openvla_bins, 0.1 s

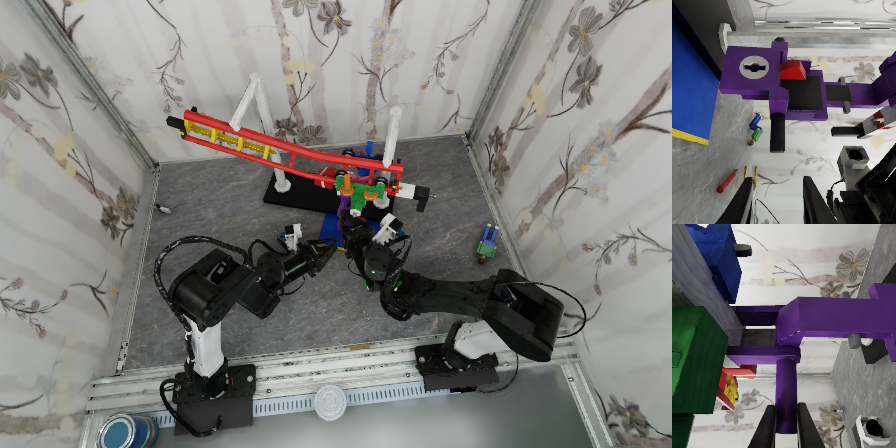R 21 -19 846, -39 -80 46, 1 50 87, 15. L -10 57 933, 84 -48 26, -1 -50 -87, 33. Camera 961, -2 -51 -86

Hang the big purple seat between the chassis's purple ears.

128 128 128 128 128 128 0 128 128 128 128 128 128 90
